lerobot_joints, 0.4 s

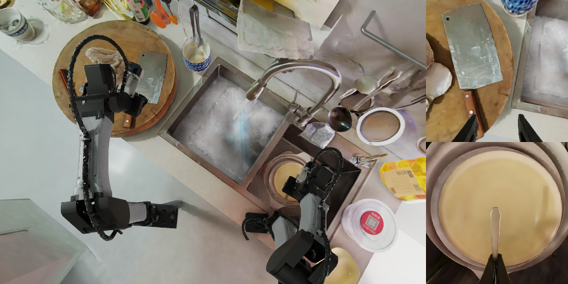R joints -34 69 19 -33 -3 -7, 139 -314 -15, 14 -3 -99, -45 -89 -3, 4. L joints 11 93 86 -58 15 28, 385 261 209, 46 -17 -87, -35 -94 0, 46. Camera 101 -3 952, 20 1 -98, 7 -100 0
{"right_j1.pos": -34.0, "right_j2.pos": 68.7, "right_j3.pos": 19.5, "right_j4.pos": -33.0, "right_j5.pos": -2.9, "right_j6.pos": -7.1, "right_grip.pos": 4, "left_j1.pos": 11.1, "left_j2.pos": 92.8, "left_j3.pos": 86.3, "left_j4.pos": -58.2, "left_j5.pos": 14.8, "left_j6.pos": 28.0, "left_grip.pos": 49}

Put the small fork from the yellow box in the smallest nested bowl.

{"right_j1.pos": -31.9, "right_j2.pos": 86.2, "right_j3.pos": 13.3, "right_j4.pos": -3.1, "right_j5.pos": -1.1, "right_j6.pos": -3.5, "right_grip.pos": 0, "left_j1.pos": 11.1, "left_j2.pos": 92.8, "left_j3.pos": 86.3, "left_j4.pos": -58.2, "left_j5.pos": 14.8, "left_j6.pos": 28.0, "left_grip.pos": 50}
